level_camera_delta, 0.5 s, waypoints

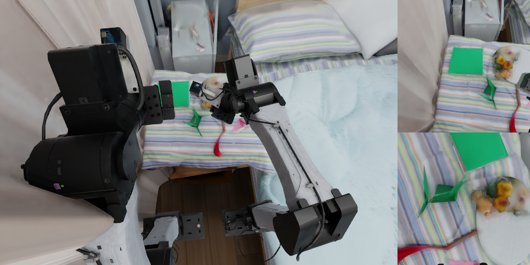R 44 562 327, -35 84 41, 38 -28 88, 28. L -124 341 229, -7 65 76, 100 0 9, 95. Camera 1008, -1 92 39, 100 2 0

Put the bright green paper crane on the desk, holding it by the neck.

R504486496501501501501 L500500500500500500500
